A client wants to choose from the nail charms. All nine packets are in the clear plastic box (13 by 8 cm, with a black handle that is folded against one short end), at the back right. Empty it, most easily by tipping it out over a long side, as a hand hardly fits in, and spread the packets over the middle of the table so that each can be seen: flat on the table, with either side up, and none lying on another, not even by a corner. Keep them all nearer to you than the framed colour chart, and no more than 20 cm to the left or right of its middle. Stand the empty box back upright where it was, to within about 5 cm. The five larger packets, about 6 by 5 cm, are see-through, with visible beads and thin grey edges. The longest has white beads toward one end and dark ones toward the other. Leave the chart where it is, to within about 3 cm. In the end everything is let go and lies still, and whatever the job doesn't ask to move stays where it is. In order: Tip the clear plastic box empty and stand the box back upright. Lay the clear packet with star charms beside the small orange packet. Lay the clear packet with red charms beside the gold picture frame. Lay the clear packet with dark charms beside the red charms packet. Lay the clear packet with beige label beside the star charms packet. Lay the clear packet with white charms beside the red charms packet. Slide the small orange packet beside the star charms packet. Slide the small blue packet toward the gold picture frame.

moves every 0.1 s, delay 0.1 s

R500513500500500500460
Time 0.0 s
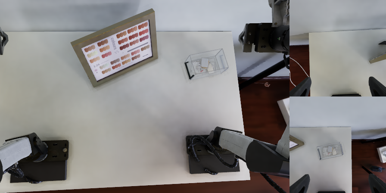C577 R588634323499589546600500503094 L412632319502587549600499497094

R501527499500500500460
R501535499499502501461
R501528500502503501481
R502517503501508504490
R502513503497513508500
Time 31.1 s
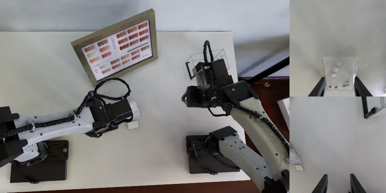C577 R553693293469594513595531500036 L477710271499600499595501531046

L502498501
L501498500
hold
hold
hold
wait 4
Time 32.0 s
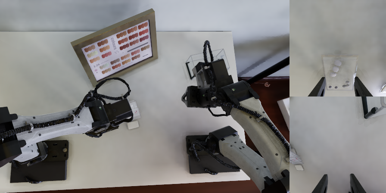C577 R553693293469594513595531500036 L478709271500600500595500531046

hold
hold
R486501499502499499527 L499500500500500500514
R472502499504498498527 L499500500500500500513
R462503499507496495515 L497488500500500501508
R462504505511499493500 L496476501
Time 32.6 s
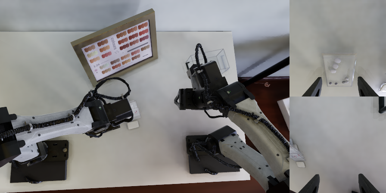C577 R547693290468594511595531506062 L478709271500600500595500531058

R463505510513502492500 L485474506501501500500
R463505514514504492500 L473479510501503499500
R461503517516504493500 L459490513501505500500
R460502518517503494500 L453499511501508501500
R459502516518502494500 L451504509501510501500
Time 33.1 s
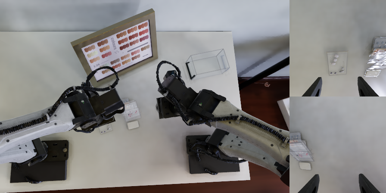C577 R532695287476596517596520519063 L474698277509599505594490532058

R458502515518502494500 L455504509502512500500
R458502514518501494500 L458503510502513499500
R458502514518501494500 L460503509502514498500
R459502513518500494500 L461503508501514498500
R459502512518500494500 L462504506501515498500
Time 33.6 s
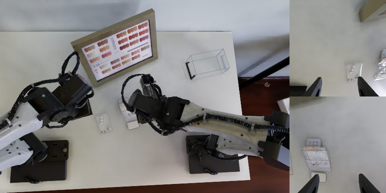C577 R515696287482594530595509529063 L458695284516598511595482525058

R467513511515501496500 L464504506501516497500
R475523511513502497500 L465504505501516496500
R488522510510503498500 L467504505501517496500
R493513509508503499500 L471504503501518495500
R496505508507503501500 L482505499500517496500
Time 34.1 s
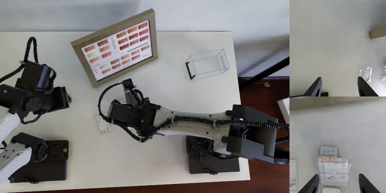C577 R504701287486591539595501532063 L442693291522596516595475518058

R498504507506503500500 L488504498500516496500
R499505506506502499500 L491503499500515495500
R500505505505502499500 L490503501500512495500
R501505504504502499500 L491502503500510495500
R502505503503501499500 L496500503500509496500
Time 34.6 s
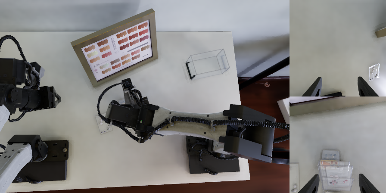C577 R503701289485589542595502531063 L434693292527595515596472508058

R503507501 L501499503500507496500
R504510500 L503499502500506497500
R505513498 L504500501500504497500
R506514498 L503501500500503498500
R505513498 L503501501499502498500
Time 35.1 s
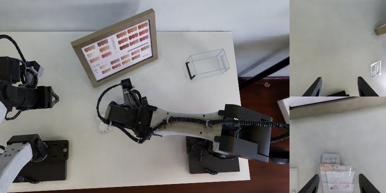C577 R502703290485588545595501530063 L433693292529595514595470502058

R505510498 L503501501
R505507498 L502501501
R506506497
R506506497
R506506497
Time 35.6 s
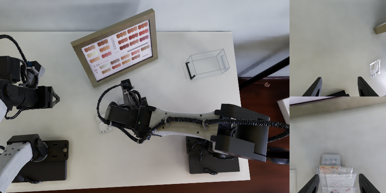C577 R502704290484588545595502530063 L434693292531594513595469501058

R507506497
R506505498
R504503498
R501501499
hold
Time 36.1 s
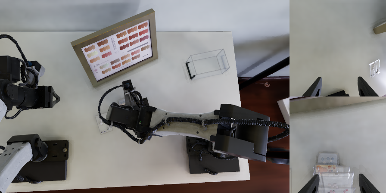C577 R503706289485588545595501530063 L434693292531594513595469501058

hold
hold
hold
hold
hold
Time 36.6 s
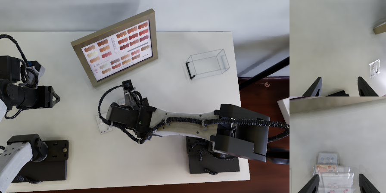C577 R503706289485588545595501530063 L434693292531594513595469501058

hold
hold
hold
hold
hold
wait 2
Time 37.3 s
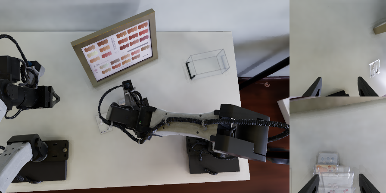C577 R503706289485588545595501530063 L434693292531594513595469501058

hold
hold
hold
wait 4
R499501500500500500471
R499502500500500500471
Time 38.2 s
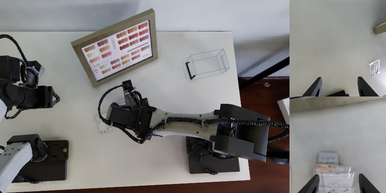C577 R503706289485588544595501530056 L434693292531594513595469501058

R499501500500500500485
R499501500500500500487
R500488500500500500487
R500476500500500500487
R508472503497502499490
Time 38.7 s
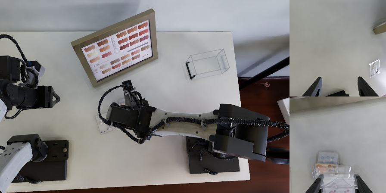C577 R503706289486588544595500530048 L434693292531594513595469501058

R515469507494503500490
R523474511489504501490
R530481514486506500490
R532488513483505500490
R532492509481504499490
